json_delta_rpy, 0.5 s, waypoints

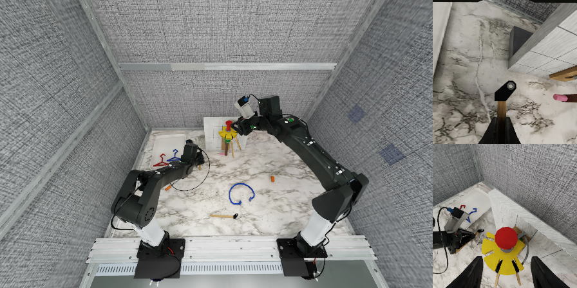R 450 -28 341, 60 61 -51, 71 -70 0, 54. L 436 168 86, 72 -19 -67, 9 -93 36, 9. Camera -57 67 796, 64 0 -77, 0 -100 0

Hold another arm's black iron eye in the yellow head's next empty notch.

{"right": {"position": {"x": 10.3, "y": -2.4, "z": -4.4}, "rotation": {"roll": 0.6, "pitch": -0.5, "yaw": 10.2}, "grip": 0.59}, "left": {"position": {"x": -64.2, "y": -58.6, "z": 118.9}, "rotation": {"roll": -45.8, "pitch": -11.0, "yaw": -8.1}, "grip": 0.00}}
